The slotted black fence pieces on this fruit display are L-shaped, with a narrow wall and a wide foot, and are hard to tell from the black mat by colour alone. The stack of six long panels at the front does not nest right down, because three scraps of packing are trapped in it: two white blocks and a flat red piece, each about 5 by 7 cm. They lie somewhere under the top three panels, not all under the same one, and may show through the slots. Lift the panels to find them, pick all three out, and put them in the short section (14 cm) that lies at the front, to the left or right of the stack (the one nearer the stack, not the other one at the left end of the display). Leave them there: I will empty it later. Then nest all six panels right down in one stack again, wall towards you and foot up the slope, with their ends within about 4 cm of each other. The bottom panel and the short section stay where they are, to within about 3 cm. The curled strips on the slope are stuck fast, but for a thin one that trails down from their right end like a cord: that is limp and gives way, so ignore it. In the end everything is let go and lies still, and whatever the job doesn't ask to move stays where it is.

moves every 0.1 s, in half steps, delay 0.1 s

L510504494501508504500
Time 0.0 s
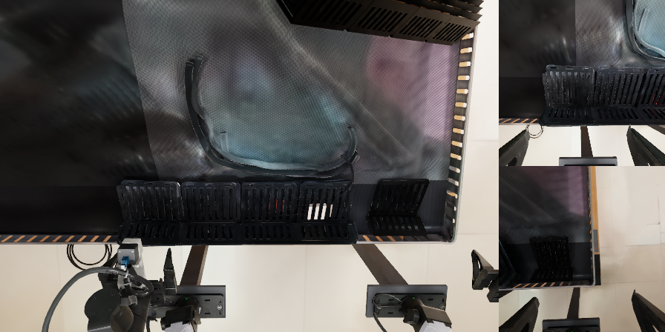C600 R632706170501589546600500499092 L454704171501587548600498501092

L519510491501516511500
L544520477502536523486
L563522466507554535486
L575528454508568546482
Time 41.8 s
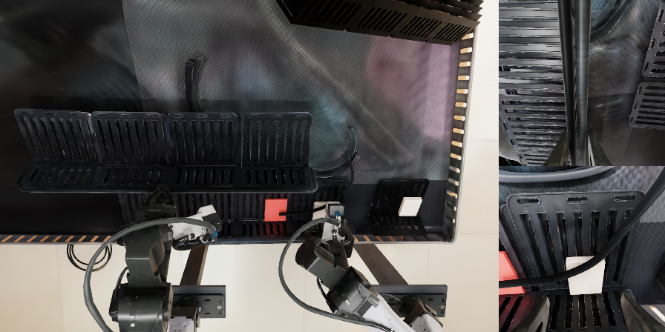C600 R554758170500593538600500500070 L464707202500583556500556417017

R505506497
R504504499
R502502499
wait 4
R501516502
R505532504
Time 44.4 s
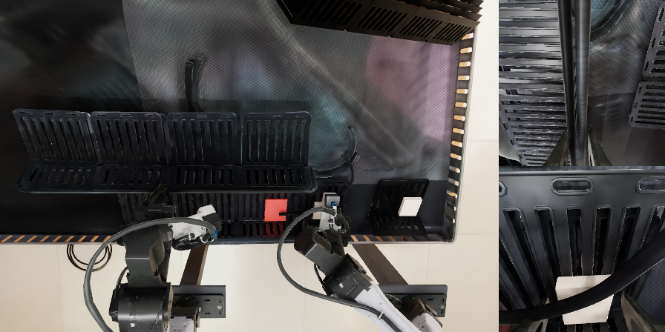C600 R554768172500593537600499501070 L464707202499583556500556417017

R499498502500502500460
R498500501500502500460
R499498502502502501460
R499498502502502501460
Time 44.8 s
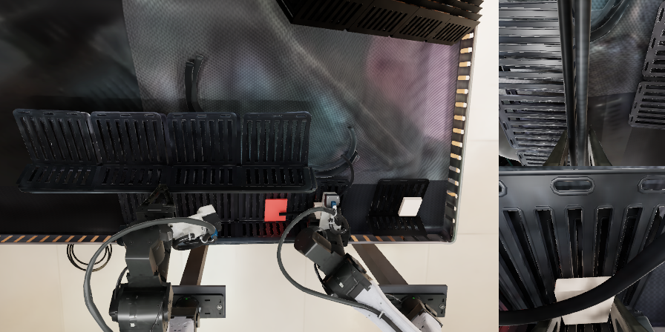C600 R554768173500593537600500501046 L464707202499583556500556417017

R499498502502502501460
R499498502502502501460
R501482504
R504466509
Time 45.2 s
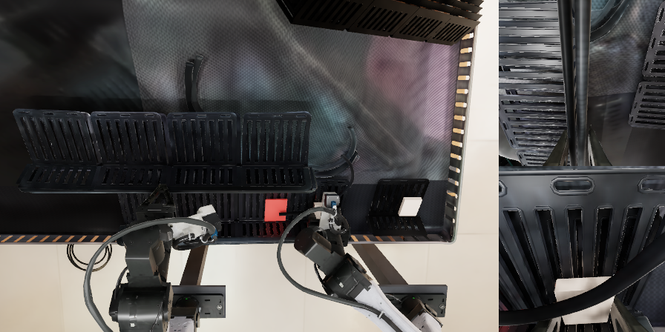C600 R554768172500593537600500501046 L464707202499583556500556417017

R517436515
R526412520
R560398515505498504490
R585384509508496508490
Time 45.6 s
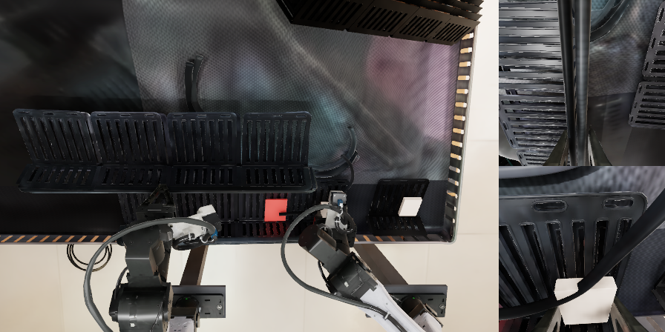C600 R559763174505594534600496498046 L464707202499583556500556417017

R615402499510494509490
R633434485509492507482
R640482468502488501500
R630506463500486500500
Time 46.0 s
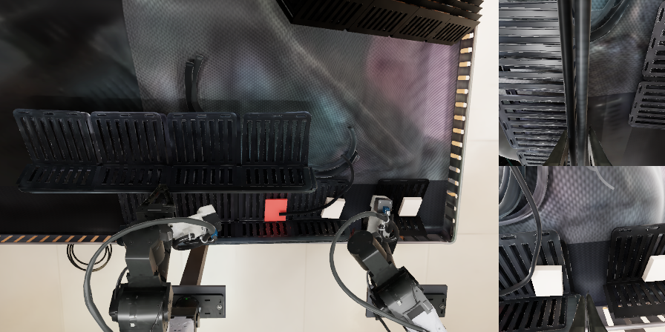C600 R579748176503592539600500494000 L464707202499583556500556417017

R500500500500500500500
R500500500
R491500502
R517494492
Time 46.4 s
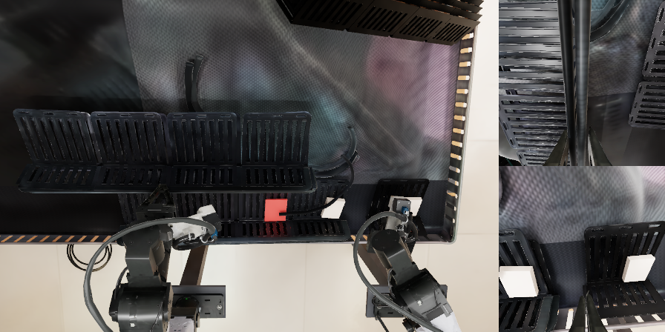C600 R588749175504592538600498494000 L464707202499583556500556417017

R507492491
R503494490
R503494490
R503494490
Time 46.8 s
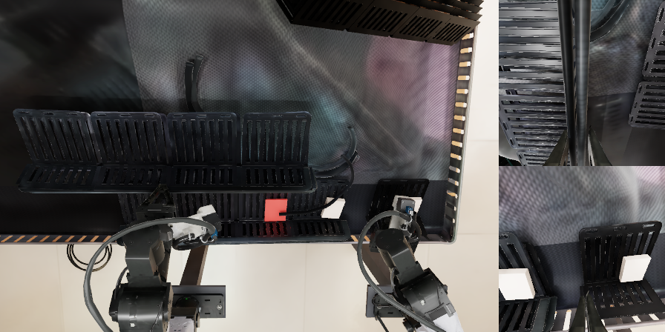C600 R589749176504592538600498493000 L464707202499583556500556417017

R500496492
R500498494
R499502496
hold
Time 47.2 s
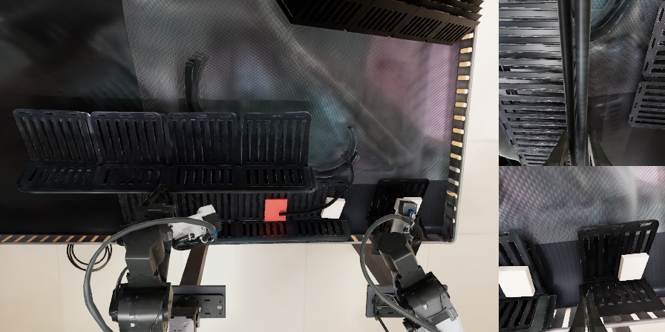C600 R589748175504592539600499493000 L464707202499583556500556417017

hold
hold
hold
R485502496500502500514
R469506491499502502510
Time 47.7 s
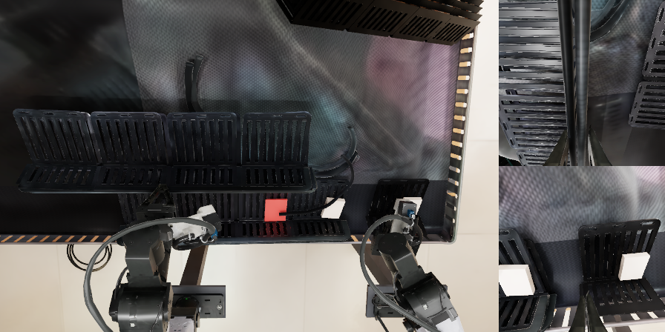C600 R589749174503592539600500493002 L464707202499583556500556417017

R438514483498504506530
R409522477498506508522
R395528475495510509533
R396524479497514510523
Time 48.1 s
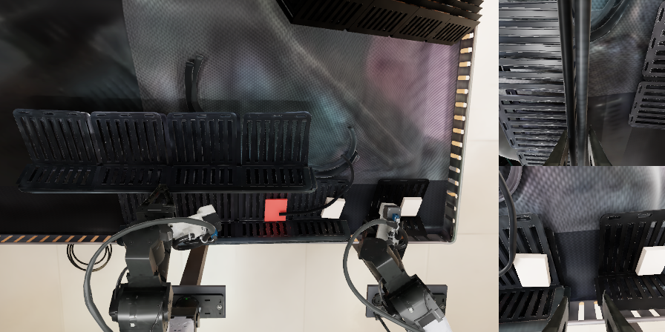C600 R579751170500593537600502496038 L464707202499583556500556417017

R406522495502516509520
R418526504504516507510
R443530511505514504505
R459526514504510501500
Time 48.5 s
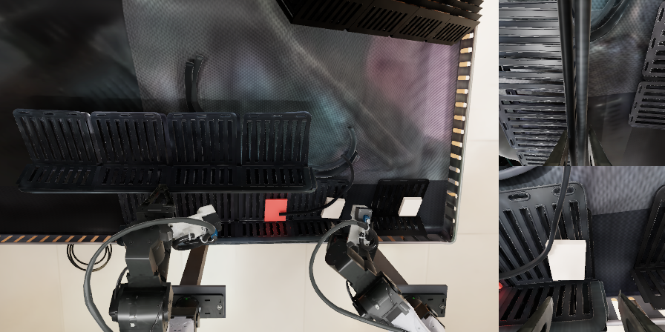C600 R565757167497594535600506493063 L464707202499583556500556417017

R475512514504508499500
R485504510505506497500
R485496510506504500500
R485494510506504500500
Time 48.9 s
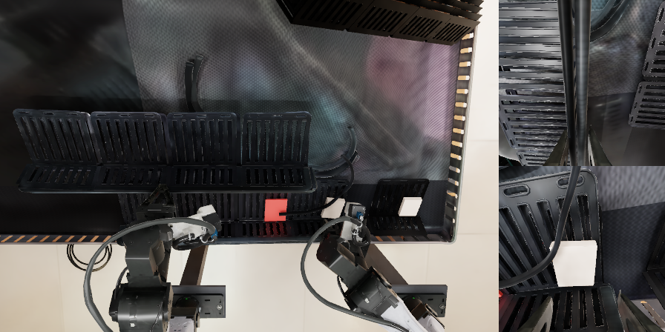C600 R563760168497594535599507490063 L464707202499583556500556417017

R487494509504504499500
R487496509505504497500
R492496508
R496500505
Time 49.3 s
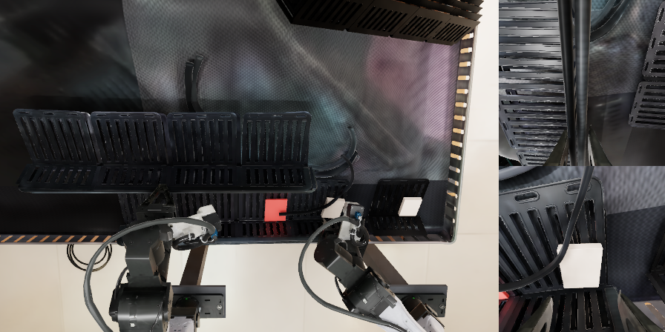C600 R561760169497593537599507489063 L464707202499583556500556417017

hold
hold
hold
hold
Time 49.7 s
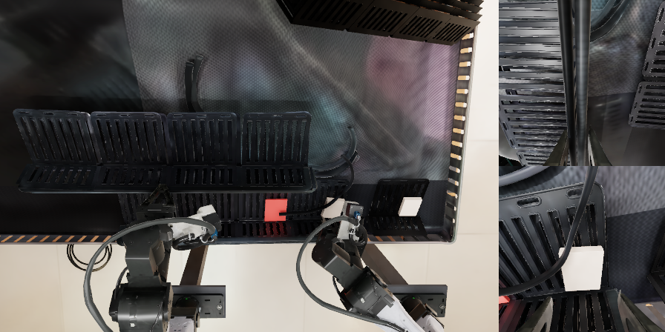C600 R561760169499593538599506488063 L464707202499583556500556417017

hold
R502510509
R502520521
R503530528
R503536528
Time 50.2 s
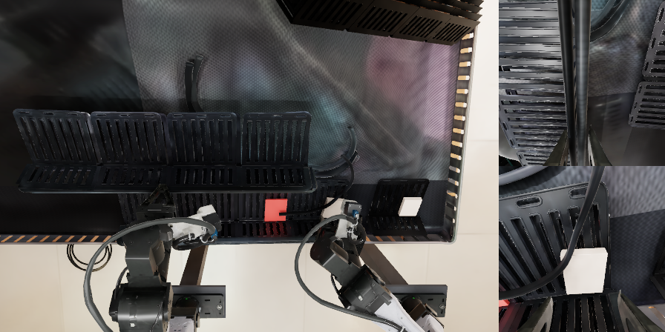C600 R560761171498593538599507488063 L464707202499583556500556417017

R506534524
R505532518
R506524508
R509514505
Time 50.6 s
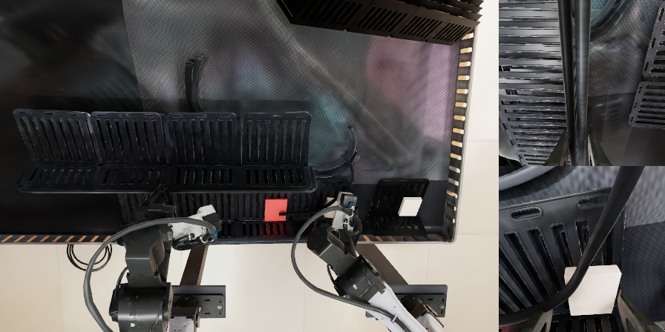C600 R559766174499592538599506488063 L464707202499583556500556417017

R509508505
R509508505
R509508505
R509508505
R508508500
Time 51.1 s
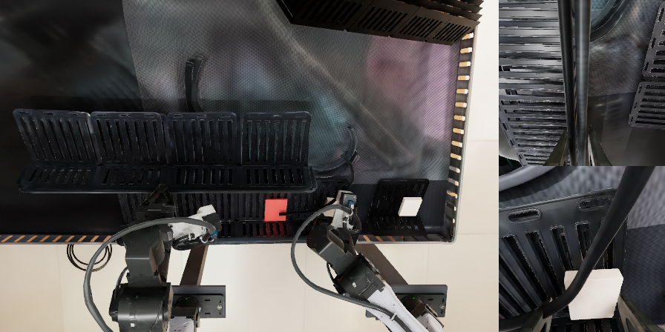C600 R559766175499592539599506488063 L464707202499583556500556417017

R505508495
R504508495
R504508495
R503506497
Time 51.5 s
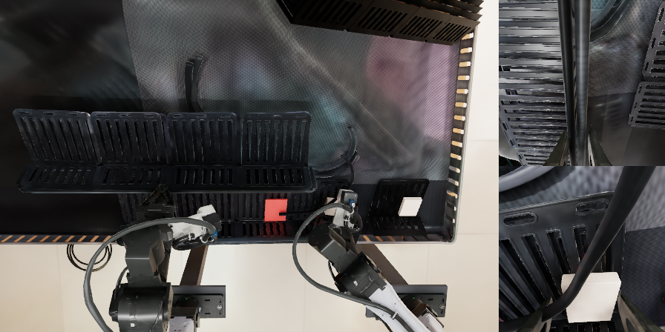C600 R560766175498593538599506489063 L464707202499583556500556417017

R503504497
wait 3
R504500501
R506502502
R506502502500500500460
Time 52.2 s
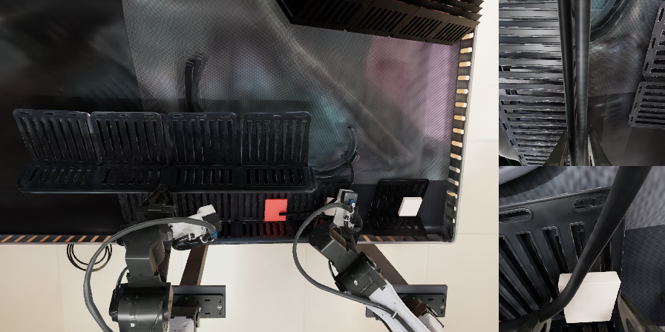C600 R560767175498593537599506489063 L464707202499583556500556417017

R506502502500500500460
R510500501501500498460
R510500501501500498460
R510500501501500498460
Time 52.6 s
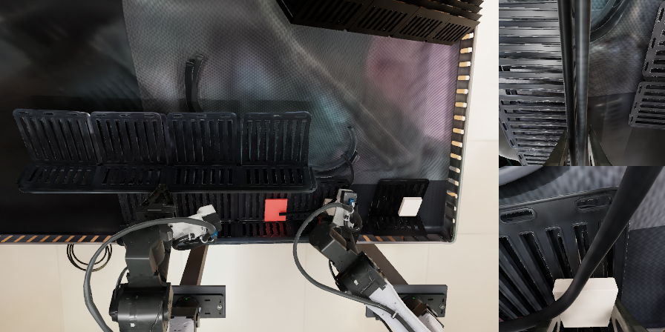C600 R559767175497593537599508490046 L464707202499583556500556417017

R508500500
R508500500
R508500500
R508500500
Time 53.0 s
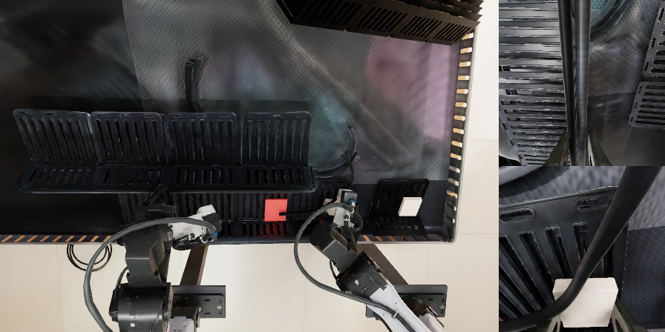C600 R560767175496593537599508490046 L464707202499583556500556417017

R506500502
R504500501
R503500503
R503500503
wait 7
R503484503
R505468505
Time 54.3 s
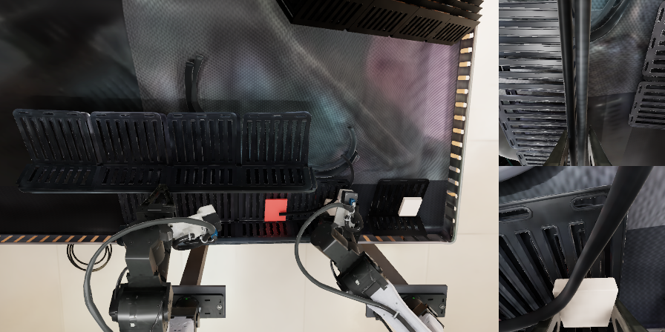C600 R560767175497593537599507490046 L464707202499583556500556417017

R512440510502498499490
R509412513505494504490
R520390510510484507490
R534378503514476510490
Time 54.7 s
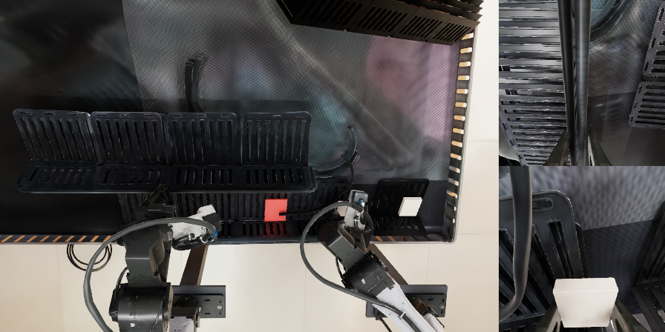C600 R569764173507594533599496488046 L464707202499583556500556417017

R563400497514474510490
R581432491510476507490
R590476481503478505490
R584500480500480508490
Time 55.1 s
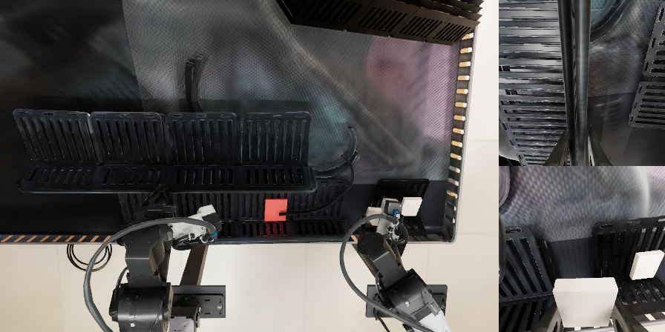C600 R586751174507592540600496492046 L464707202499583556500556417017

R552530483499480512490
R522548487500480515490
R491570489498478514490
R477582492498482514490
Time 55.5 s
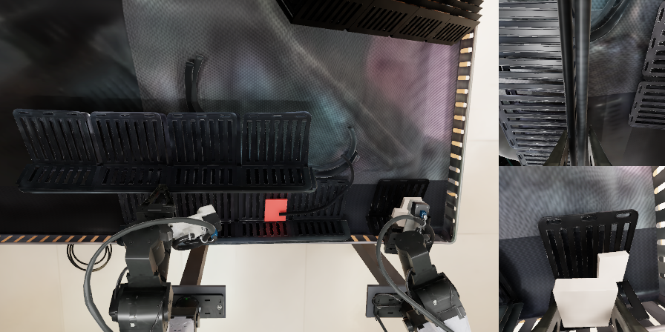C600 R601758172508591540600494493046 L464707202499583556500556417017

R466570501498484514490
R465564507496486513490
R463546513496488515490
R463534513498490516490
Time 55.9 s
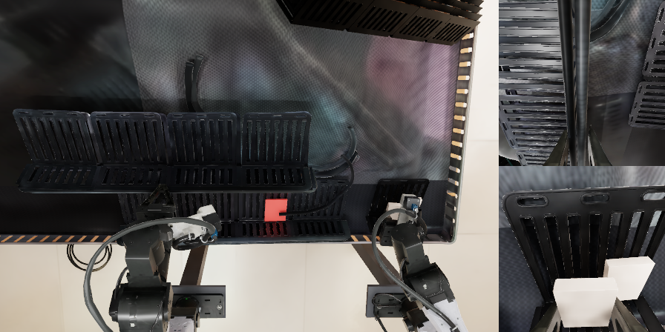C600 R602771172507591540600494496046 L464707202499583556500556417017

R462516508498490516490
R462504504498490514490
R463504504498490514490
R463504504498490516490
R462504504498490516490
R462504504498490516490
R463504504498490514490
R463504504498490514490
R463504504498490514490
R462504504498490516490
R462504504498490516490
R462504504498490516490
R463504504498490514490
R463498500498490514490
R464490496498490516490
R462492496500490516490
R461492498500490516490
R461492498500490516490
R461492498500490516490
R461492498500490516490
R461492498500490516490
R465492499498490514490
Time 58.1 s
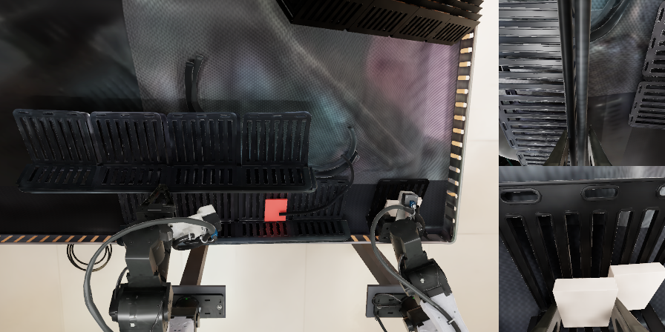C600 R602773173507592539600494497046 L464707202499583556500556417017

R471492500499492512490
R479492502502494509490
R486490505503496505490
R492492506
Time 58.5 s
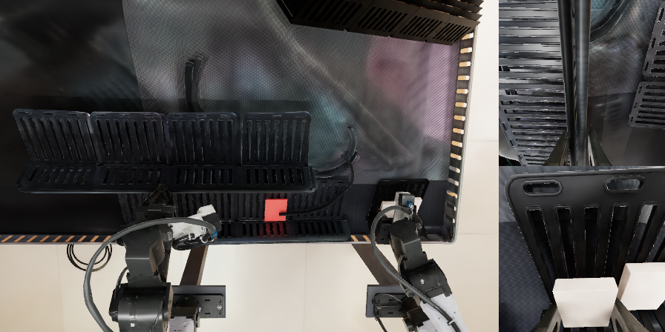C600 R599774172500592538600500499046 L464707202499583556500556417017

R496494505
R498494506
R500494506
R500494506
R500494506
R498496506
R498496506
R501496504
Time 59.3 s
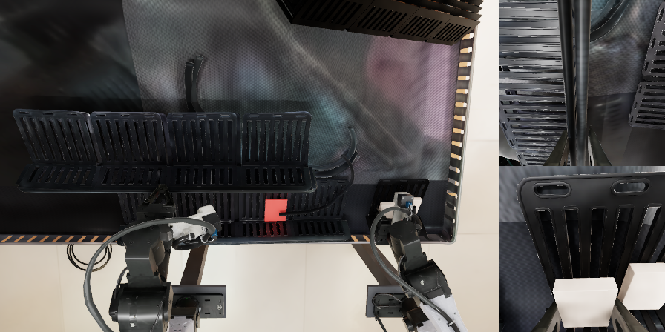C600 R598773172499592538600501500046 L464707202499583556500556417017

R501498502
hold
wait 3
R501508504
R502514509
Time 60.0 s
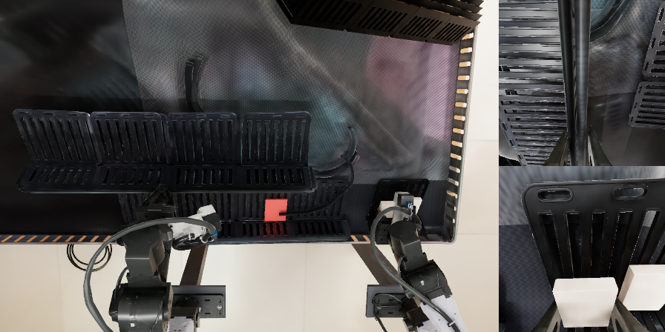C600 R598773173499592539600501500046 L464707202499583556500556417017

R503516505
R505520497495502496490
R506518493493502496490
R508516494495502496490
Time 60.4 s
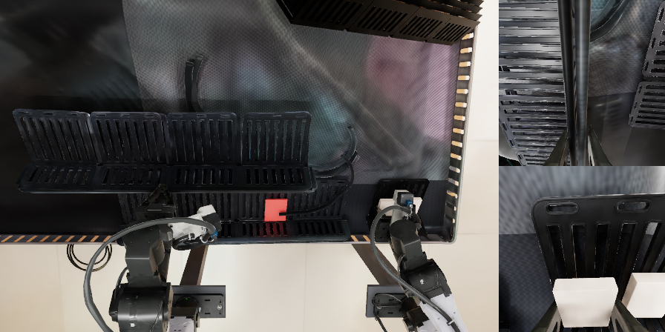C600 R597772174498591542600502501046 L464707202499583556500556417017

R508516494495502496490
R508516494495502496490
R505514495495502496490
R505510495
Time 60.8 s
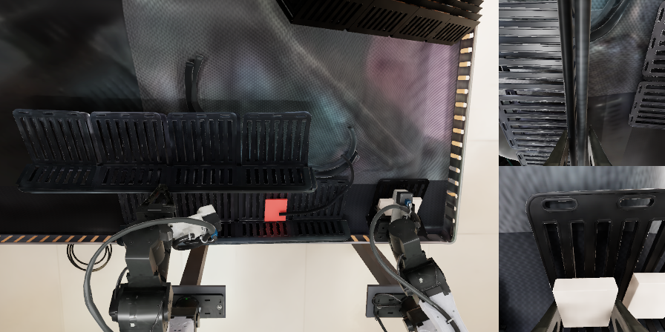C600 R597773174498592540600501501046 L464707202499583556500556417017

R505504497
R504502499
hold
hold
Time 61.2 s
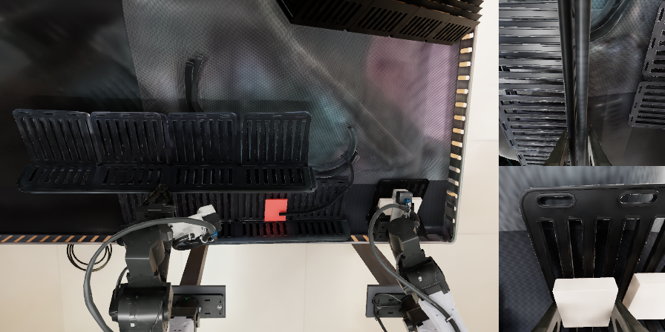C600 R598774174499592540600500501046 L464707202499583556500556417017

hold
R501502498500500500514
R501500498500500500511
R501502498500500500510
hold
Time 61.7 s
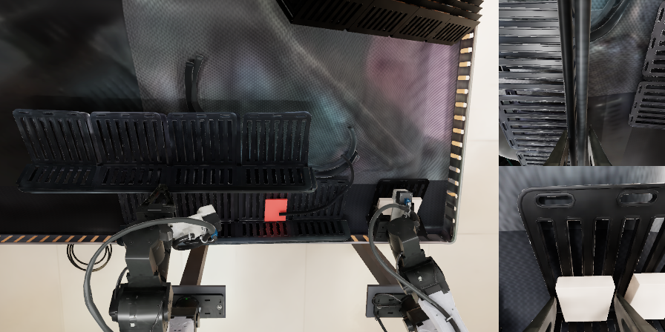C600 R598774174500592540600500501056 L464707202499583556500556417017

hold
hold
R501486498
R500470500
R488428505
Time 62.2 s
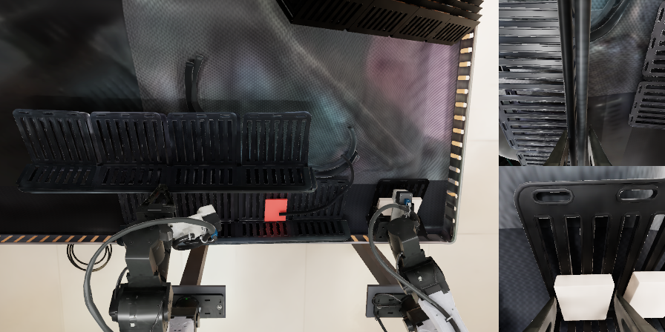C600 R598775172501593537600499501056 L464707202499583556500556417017

R471382521507500504500
R440352523514500508500
R413350513514502508500
R389378503512504508500
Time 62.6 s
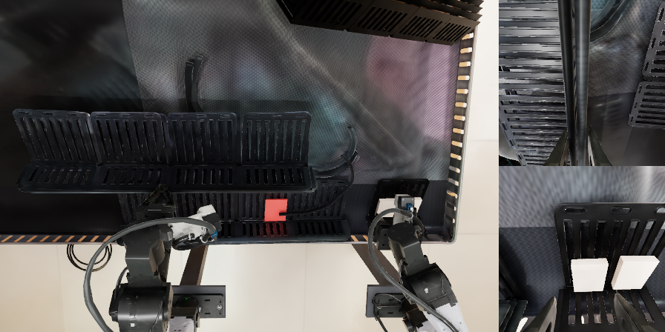C600 R594760172502594534600497503056 L464707202499583556500556417017

R378402499512508508500
R369450495509510507508
R363482491505512504508
R356498487505514504510
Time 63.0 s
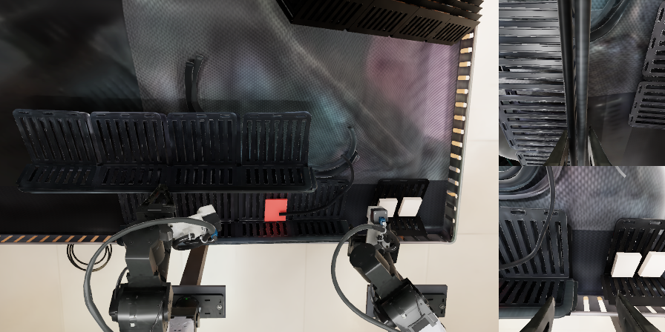C600 R573746170499593538600498507061 L464707202499583556500556417017

R350500487505514504507
R348498487507514506509
R346498488507514506507
R363502491507514506507
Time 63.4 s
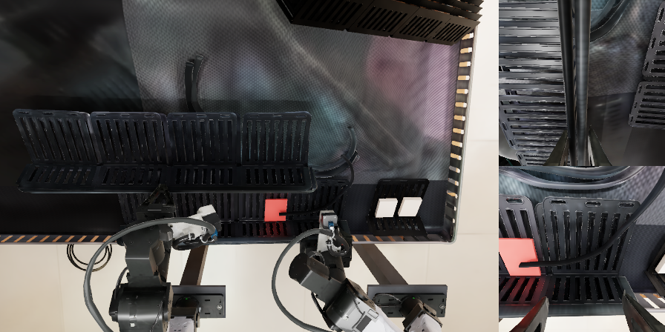C600 R547748167501593538600497506073 L464707202499583556500556417017

R377508495506512508500
R409528506507512506500
R430546514505510505500
R456546517503508503500
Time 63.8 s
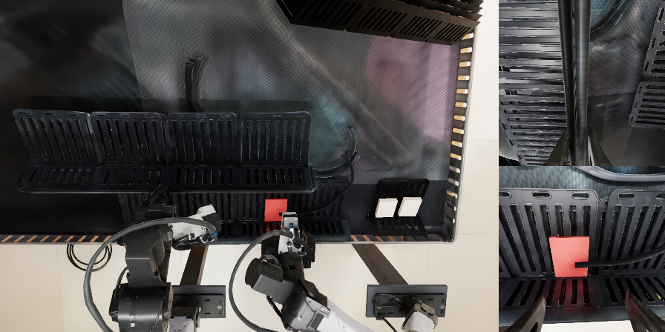C600 R528752166501592539600498503078 L464707202499583556500556417017

R467534514503504503500
R479510509
R482496505505502504500
R486492505505502504500
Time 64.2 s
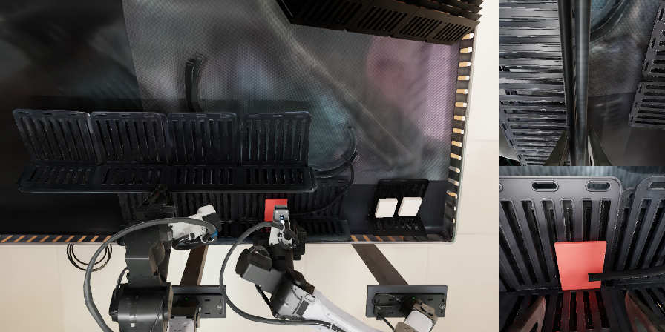C600 R525759168502592539600498501078 L464707202499583556500556417017

R486494505
R489496503
R487496501
R490498499
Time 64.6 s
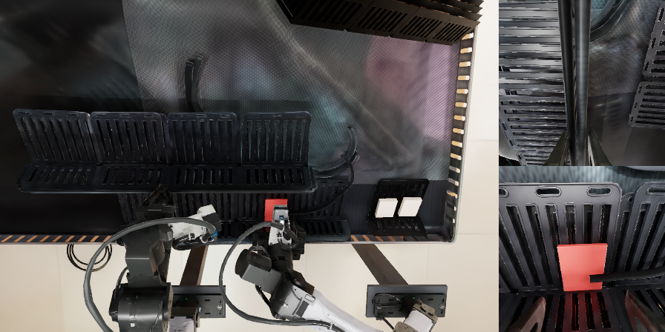C600 R524758168501592540600498501078 L464707202499583556500556417017

R494500500
hold
hold
hold
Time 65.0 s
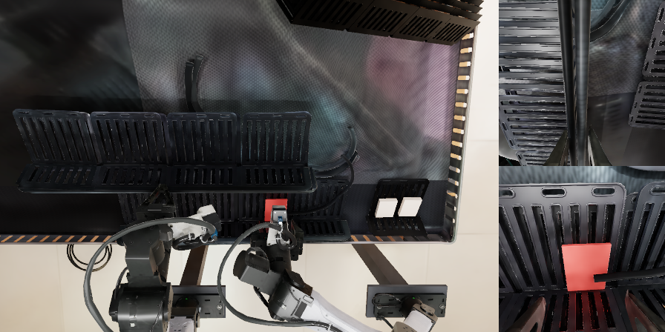C600 R523758168501591541600499500078 L464707202499583556500556417017

hold
R506512510499500504500
R512524518498498506500
R523542521
R531548521493496496500
R521534520495498496500
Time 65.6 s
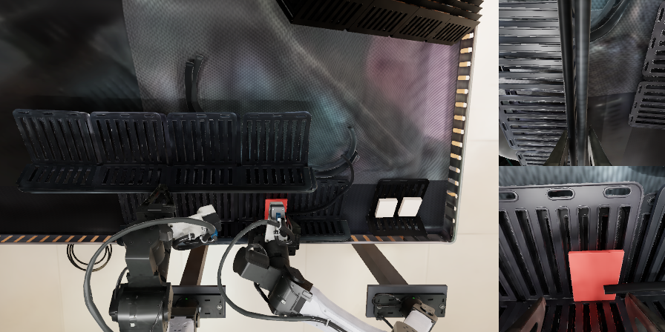C600 R521762171497590543600503500078 L464707202499583556500556417017

R513532512493496496500
R510528503493496496500
R513526499491496493500
R515518498493496496500
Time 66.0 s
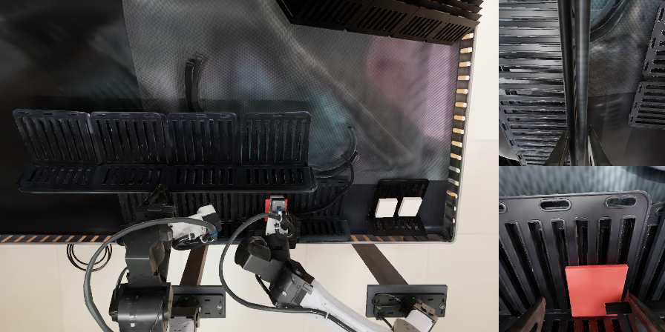C600 R521765173496590543600504500078 L464707202499583556500556417017

R513514499493498496500
R515514500493498496500
R515514498493498496500
R515512498493498496500
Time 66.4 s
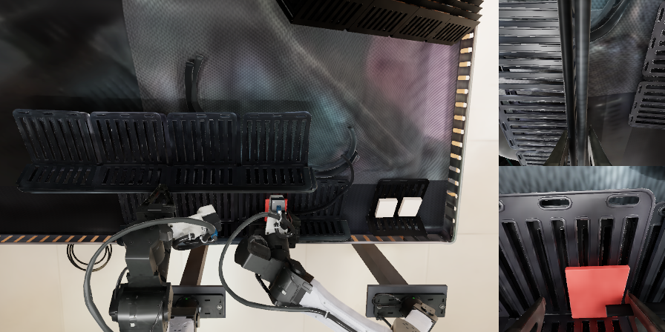C600 R521765173496590543600504501078 L464707202499583556500556417017

R513512497495498496500
R509508496
R505504497
hold
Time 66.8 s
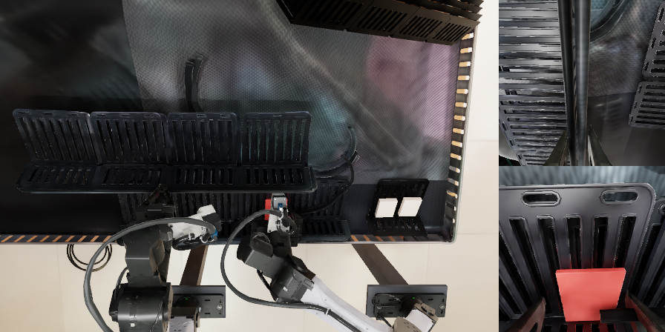C600 R523767173497591540600502502078 L464707202499583556500556417017

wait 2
R506500500
R510502501
R510502501500500500460
R508502500501500498460
R507502504501502498460
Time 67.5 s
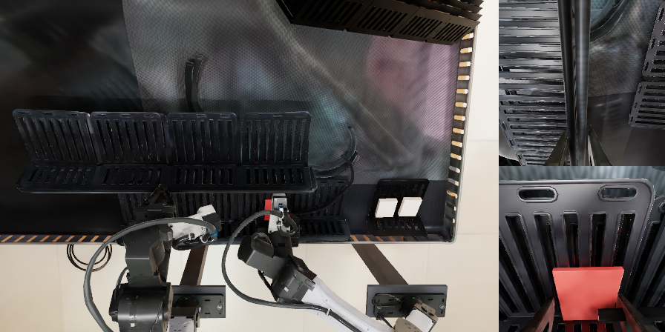C600 R523767173497591540600502502057 L464707202499583556500556417017

R505500504500502500460
R505500504500502500460
R505500504500502500460
R505500504
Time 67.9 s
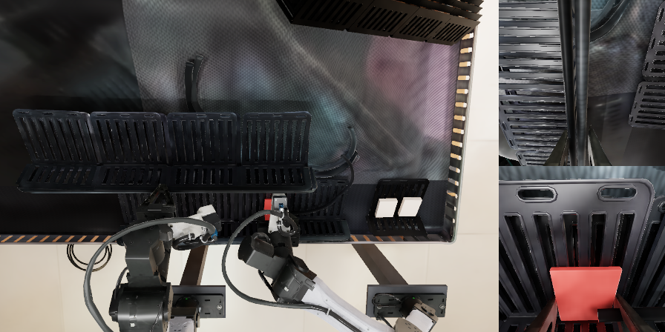C600 R524767173497592540600502502055 L464707202499583556500556417017

R505500504
R505500504
R505500504
R504500501
R503500503
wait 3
R503484505
R505466505
R518438509
R526410511
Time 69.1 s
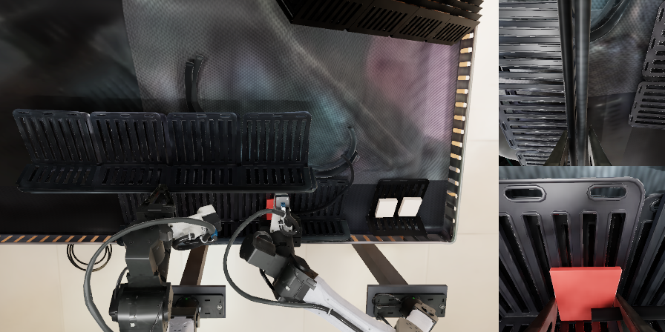C600 R526767173499592538600500501055 L464707202499583556500556417017

R551388510509500507490
R567374504512498510490
R600392492510494509490
R622424488509494507490
